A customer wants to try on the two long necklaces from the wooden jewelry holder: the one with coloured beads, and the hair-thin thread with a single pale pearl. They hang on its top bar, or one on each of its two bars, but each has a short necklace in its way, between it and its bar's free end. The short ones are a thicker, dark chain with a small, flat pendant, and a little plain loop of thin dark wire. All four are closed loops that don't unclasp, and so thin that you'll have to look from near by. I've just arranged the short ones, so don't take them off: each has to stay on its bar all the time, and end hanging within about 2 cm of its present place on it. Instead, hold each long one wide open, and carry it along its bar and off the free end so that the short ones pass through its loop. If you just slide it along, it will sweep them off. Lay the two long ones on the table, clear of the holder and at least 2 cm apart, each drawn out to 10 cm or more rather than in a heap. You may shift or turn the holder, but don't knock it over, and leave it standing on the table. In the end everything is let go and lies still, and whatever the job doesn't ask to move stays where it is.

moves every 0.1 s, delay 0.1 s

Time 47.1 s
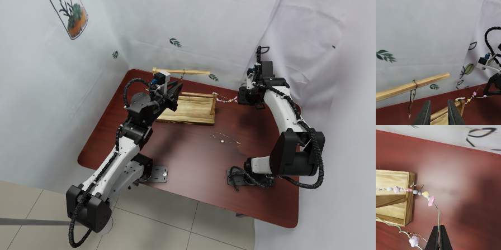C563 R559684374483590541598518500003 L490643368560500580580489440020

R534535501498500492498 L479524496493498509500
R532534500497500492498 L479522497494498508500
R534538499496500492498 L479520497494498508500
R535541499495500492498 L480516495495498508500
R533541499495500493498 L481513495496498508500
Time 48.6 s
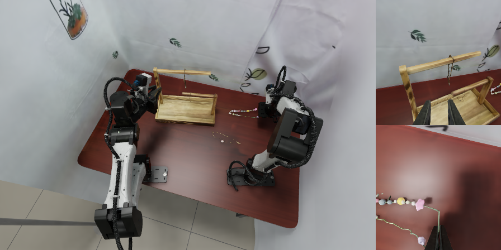C563 R590707372500592540600502496003 L471650369550516585587496450020

R508523493494500500498 L496505496
R508523492494500500498 L498505496
R509521492494500500498 L497505496
R510522492494500500498 L498505496
R509523491494500501498 L497505496
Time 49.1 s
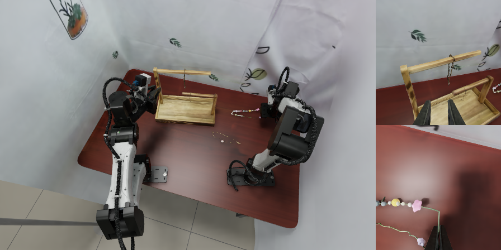C563 R593708373501591540600500496003 L470650369550517585586497450020

R508522492494500501498 L498505496
R505520492494500501498 L498505497
R502520492494500502498 L499504497
R501520493494500502498 L499503498
R501519493494500502498 L499502499
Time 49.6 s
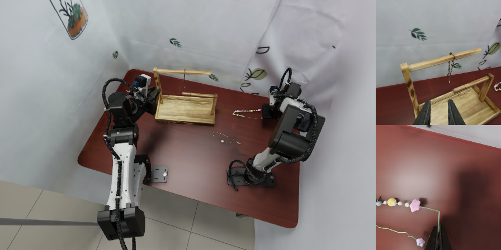C563 R595709372502592540600499496003 L470651368550518585586498450020

R501519493494500502498
R501516493495500502498
R500510495497500501498
R500505497
R499502499
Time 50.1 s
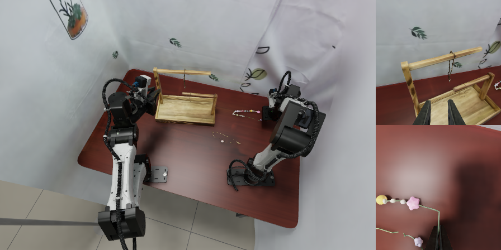C563 R596714370501593536600501496003 L470651368549518585587498450020

hold
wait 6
R500501499499500500514 L503502503500499500500
R500501499499500500508 L507504506501498500500
R500499499500500500518 L514510513502496499500
R500498500500500500511 L519515519504493498500
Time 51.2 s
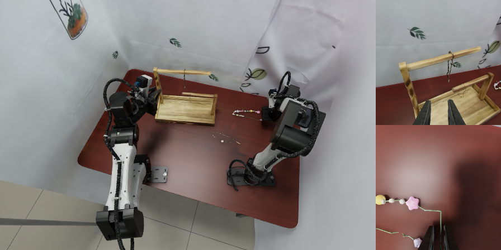C563 R595714370500594535600501496014 L472651368551518584586499449020

R500484498500500500510 L521522527504490497500
R500471496 L518523533505486496500
R500470496 L508511528506485496500
R502456498 L505503526509485495500
R503452498 L506497523511486494500
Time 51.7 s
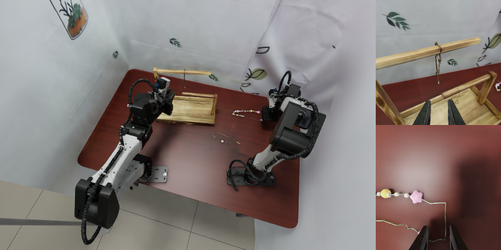C563 R595712369499594533600502496025 L484663375549520585587499450020

R502452496 L510500522511488494500
R501463495 L505500515508490495500
R499470493 L501500513507490495500
R499473493 L502493511509491494500
R500471495 L506499510507492495500
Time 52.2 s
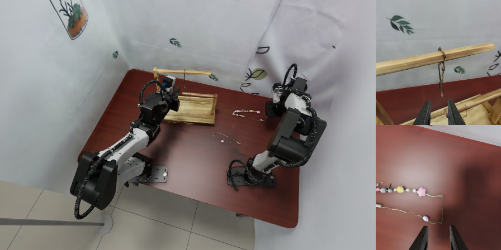C563 R595702368500594534600501496025 L488664382542513590590501457020

R501469498 L505504508504493496500
R501471498503501499500 L502501506504493496500
R500474498 L500500505504494496500
R500478498 L501502504504495496500
R501479499 L502503504503495496500
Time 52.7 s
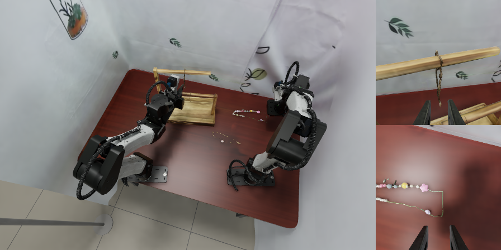C563 R595698367499594533600502496025 L491666385539509592592501461020

R501480500503500499500 L503504504503496496500
R502480501503500498500 L502503502502496496500
R502480502504500498500 L500501501502496496500
R502480502504501498500 L499500499502497496500
R502483501503501499500 L498500499501497497500
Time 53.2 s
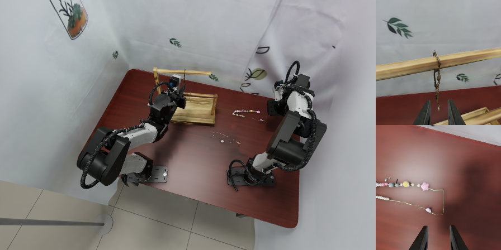C563 R595696367500594533600502496025 L493666387537507593593501463020

R501490500 L498503499500497497500
R500498499 L498504499500497498500
R499502498 L499504499
R499502499 L499504499
L499502499
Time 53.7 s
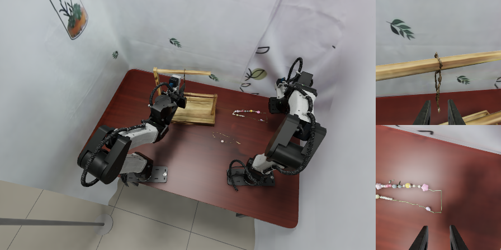C563 R595693367501594535600501496025 L493666387536505593593500464020

hold
hold
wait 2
L502501502
L502501505
L504500510
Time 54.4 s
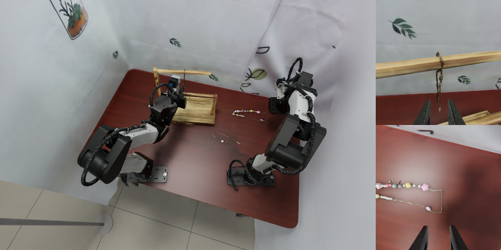C563 R595693367501594535600501496025 L492667387534506594594499466020

L506496515
L508490520
L510483523504501498500
L507480521505501497500
L505482517504501497500
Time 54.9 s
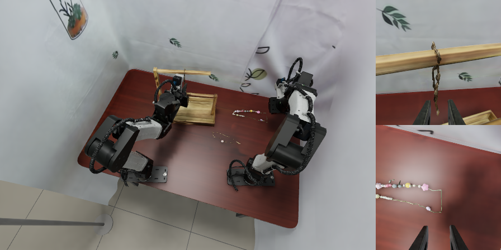C563 R595693367501594535600501496025 L495670391534509594594500466020

L502484512504501498500
L502485509503501498500
L501486507503501498500
L501487507503501498500
L501487507503501498479
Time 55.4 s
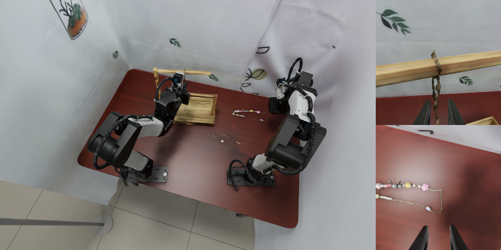C563 R595693367501594535600501496025 L496669393534508594594500466020

L501487507503501498479
L502489505503501499494
L502493503
L501497501
hold
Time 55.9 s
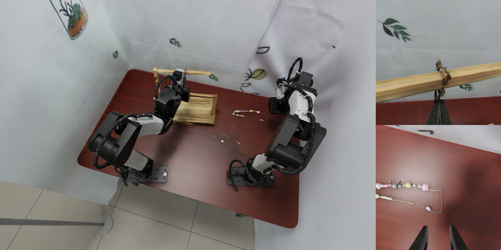C563 R595693367501594535600501496025 L496666395534505594594499466001

hold
hold
L499499500
L497500500
L494500500
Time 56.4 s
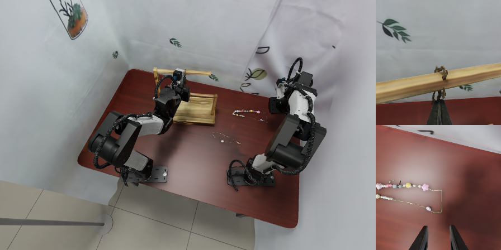C563 R595693367501594535600501496025 L496666395535505594594499465001

L491500500
L489500499
L488500498
L487500496
L487500495
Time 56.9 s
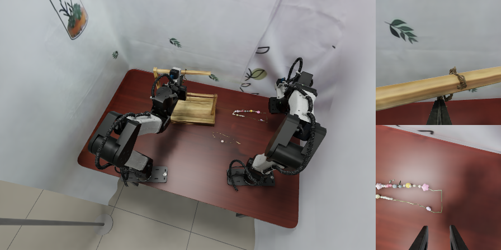C563 R595693367501594535600501496025 L492666397534505594594499466001

L486501494
L487504493
L487507492497501501500
L488509491497501502500
L489509492497501502500
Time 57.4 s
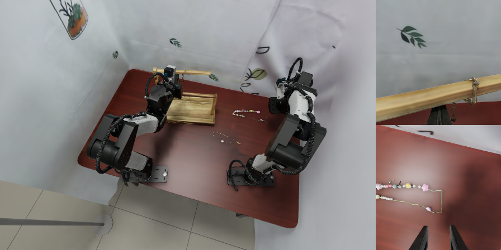C563 R595693367501594535600501496025 L488664397534503594594498466001

L489509492497500502500
L489508492497500502500
L490509492497500502500
L491509492497500502500
L493508492
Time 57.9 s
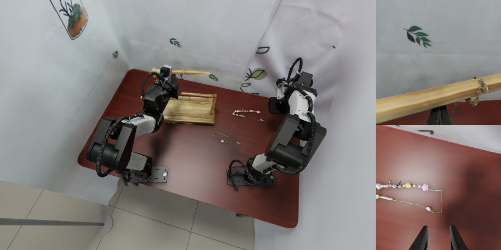C563 R595693367501594535600501496025 L485663397535503594594498465001

L494509492497500502500
L495509492497499502500
L496509492
L496509492498499502500
L496509492498499502500
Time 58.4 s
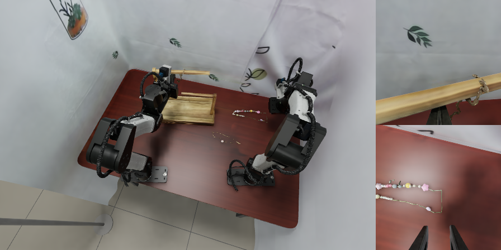C563 R595693367501594535600501496025 L484664397536503593593498464001

L496507494
L497506497
L498506499
L498506500
L499504500
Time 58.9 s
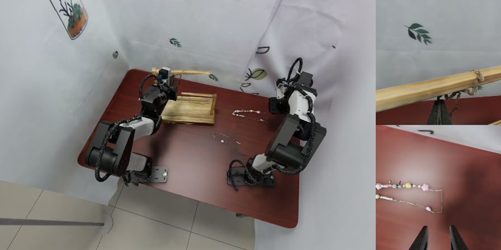C563 R595693367501594535600501496025 L483665395536504593593499464001

L499502501
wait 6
L501500498
L501500496
L502500492
L502500487
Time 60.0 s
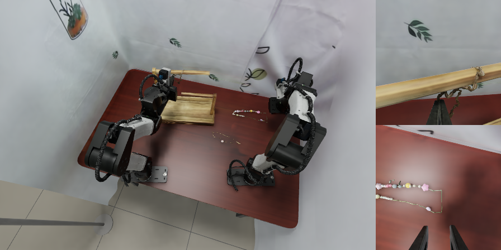C563 R595693367501594535600501496026 L483666395536505593593499464001

L503495485
L505492484
L506486487
L506483490
L505480495
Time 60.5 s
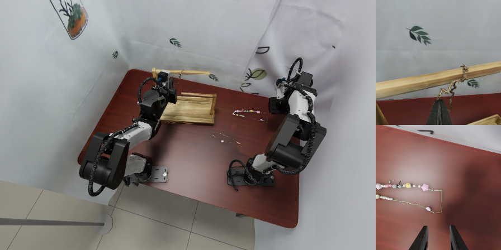C563 R595693367501594535600501496026 L483663391535504594594499465001

L506473499
L507467504
L507467505
L507473509
L507477511
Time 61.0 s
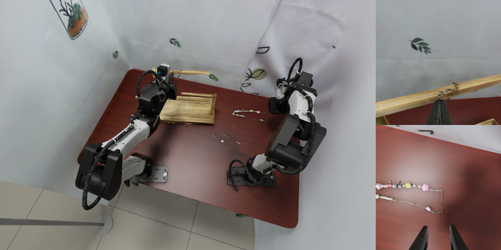C563 R595693367501594535600501496026 L483655390534506594594499466001

L507479513
L507483515
L508489512
L506491510
L505490507
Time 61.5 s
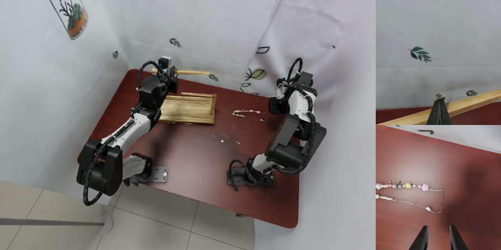C563 R595693367501594535600501496026 L485650394534506594594499466001

L504490506
L504490505
L504490504
L504490504
L504490504
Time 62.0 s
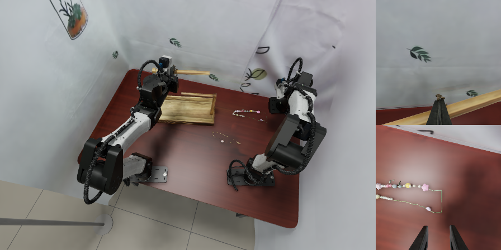C563 R595693367501594535600501496026 L485650395534507594594499466001

L503491503
L503494502
L502497501
L502499500
hold
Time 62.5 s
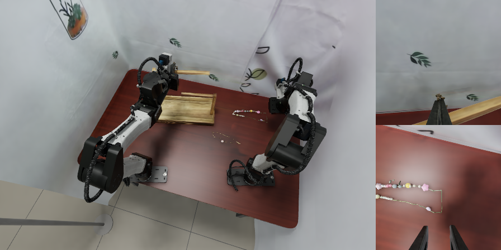C563 R595693367501594535600501496026 L485648396534505594594499466001

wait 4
L500501498
L500502497
L500505493
L500508489
L500513485
L500516482
L499517484
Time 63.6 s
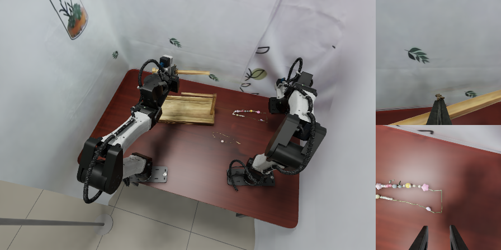C563 R595693367500594535600501496026 L486651394536507593593499464001

L498516487503499498500
L497518491503498498500
L497518493504498498500
L498518498504498498500
L498520501503498498500
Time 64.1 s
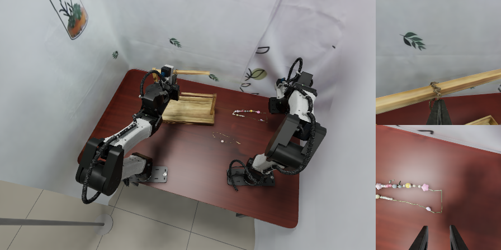C563 R595693367500594535600501496026 L486658391536508593593499464001

L498517502502498498500
L498513501503498498500
L497508500503498498500
L496507500503498498500
L496505498502499499514
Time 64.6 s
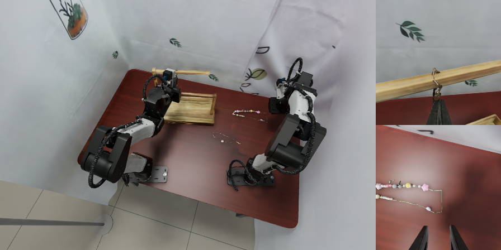C563 R595693367500594535600501496026 L487665393536507593593499464001

L496504497501499499508
L497504496
L497505496
L496505496
L497505496
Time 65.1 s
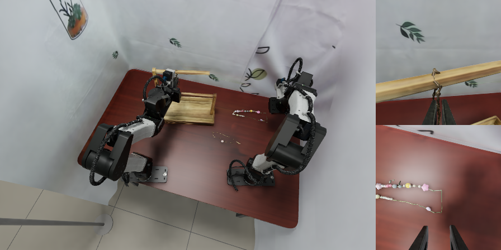C563 R595693367500594535600501496026 L487665393536506593593499464007

L498502498
L498499499501499499514
L499498500501499499514
L499499500500499499508
hold
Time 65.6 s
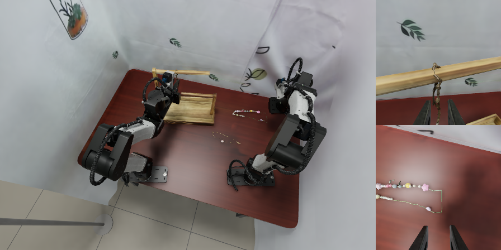C563 R595693367500594535600501496026 L487666392536505593593499464020

hold
hold
L499501498500500500505
L499501497500500500505
L496500489
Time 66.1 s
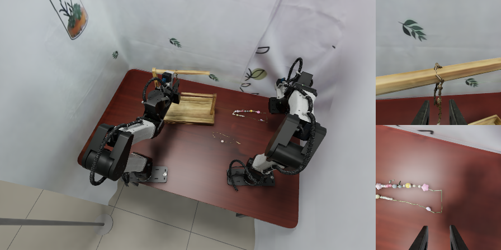C563 R595693367500594535600501496026 L486666392535505593594499465024

L494497482
L491494475500501500500
L489496472
L485497470493504503500
L481499469489507505500
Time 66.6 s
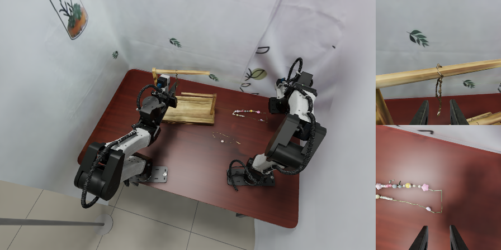C563 R595693367500594535600501496026 L483661384535499594594498465025

L484505476487507506500
L488505473484512507500
L490501470482516508500
L489497470484515507500
L498495470487517506500
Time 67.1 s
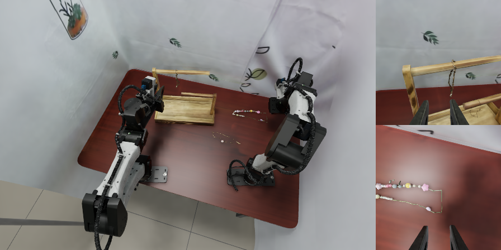C563 R595693367500594535600501496026 L470654375536507593593499464025

L510508478487516504500
L513513485489513503500
L513510489493510502500
L509503492496507502500
L507499493498506502500
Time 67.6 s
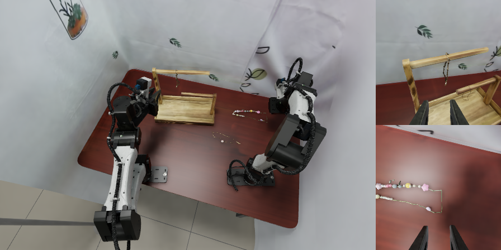C563 R595693367500594535600501496026 L469654370544516588590497456025

L506497494499505502500
L504496496500504502500
L502497498
hold
hold
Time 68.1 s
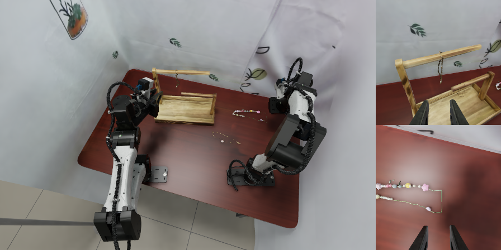C563 R595693367500594535600501496026 L471654368548518586587498451025

hold
L498498500
L499498500
hold
hold
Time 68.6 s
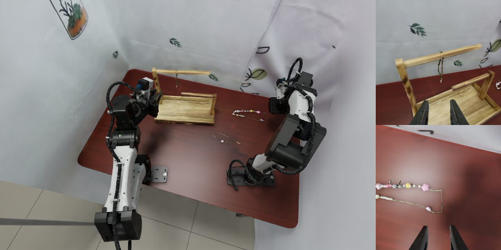C563 R595693367500594535600501496026 L471654368548519586587498451025

hold
hold
hold
hold
hold
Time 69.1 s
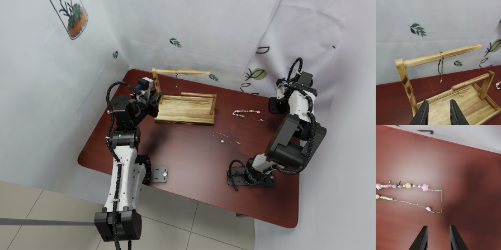C563 R595693367500594535600501496026 L471654368548519586587498451025

hold
hold
hold
hold
hold
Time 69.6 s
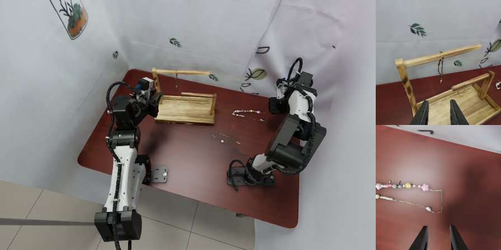C563 R595693367500594535600501496026 L471654368548519586587498451025

hold
hold
hold
hold
hold
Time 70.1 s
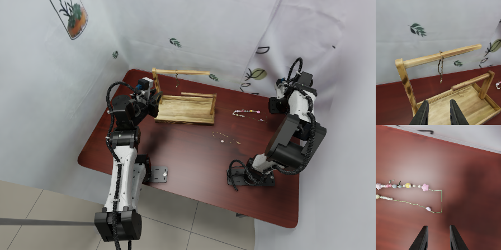C563 R595693367500594535600501496026 L471654368548519586587498451025

done
